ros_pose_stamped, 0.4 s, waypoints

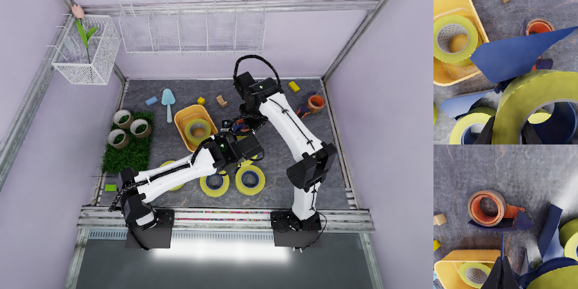R 370 -110 178, 15 -2 -99, -92 -36 -13, 3. L 251 -22 179, 50 -2 -86, 7 -100 7, 28. Camera 0 0 851, 38 3 -93, 2 -100 -3
right_pose: {position: {x: 0.3702, y: -0.1101, z: 0.1779}, orientation: {x: -0.823, y: 0.563, z: -0.070, w: 0.033}}
right_gripper: {position: 0.0027}
left_pose: {position: {x: 0.2509, y: -0.0224, z: 0.1786}, orientation: {x: 0.964, y: 0.043, z: 0.261, w: 0.022}}
left_gripper: {position: 0.0279}

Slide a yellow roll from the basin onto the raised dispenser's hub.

right_pose: {position: {x: 0.3719, y: -0.1094, z: 0.1786}, orientation: {x: -0.821, y: 0.565, z: -0.073, w: 0.035}}
right_gripper: {position: 0.0000}
left_pose: {position: {x: 0.2508, y: -0.0201, z: 0.1724}, orientation: {x: 0.965, y: 0.043, z: 0.259, w: 0.016}}
left_gripper: {position: 0.0425}
